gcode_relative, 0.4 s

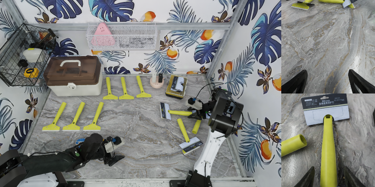R 401 -372 23, 13 69 -71, 98 -19 0, 54. L 169 38 50, 30 -75 -59, -93 -38 1, 77. Camera -128 -61 883, 62 -1 -78, -1 -100 0

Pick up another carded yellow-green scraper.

T1 G91 G1 X0.4 Y0.9 Z3.2 A0.2 B0.0 C-0.1 S0.0
T2 G91 G1 X0.0 Y0.0 Z0.0 A0.0 B0.0 C0.0 S78.2
